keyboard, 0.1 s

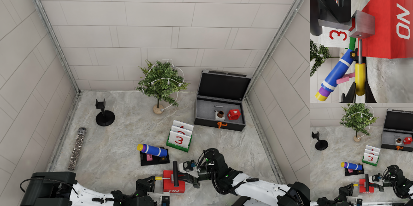R 106 814 270, -92 39 2, -2 1 -100, 18. L 2 842 263, 50 43 75, 0 87 -49, 15. Camera 922, 1 76 65, 100 -1 0

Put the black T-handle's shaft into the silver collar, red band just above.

R> x16 L> s1 x15
